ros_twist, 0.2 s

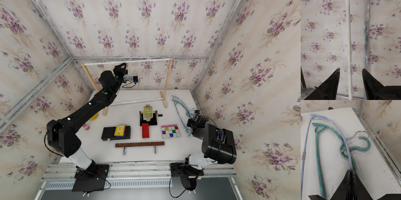R 351 -432 35, 77 -18 -61, -24 -97 -1, 7. L 522 93 437, 95 -28 16, 18 4 -98, 52. Camera -56 -60 791, 64 -2 -77, -2 -100 1

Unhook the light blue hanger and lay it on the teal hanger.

right_twist: {linear: {x: -0.003, y: -0.001, z: -0.028}, angular: {x: -0.01, y: 0.01, z: 0.00}}
right_gripper: {position: 0.000}
left_twist: {linear: {x: 0.000, y: 0.000, z: 0.000}, angular: {x: 0.00, y: 0.00, z: 0.00}}
left_gripper: {position: 0.051}
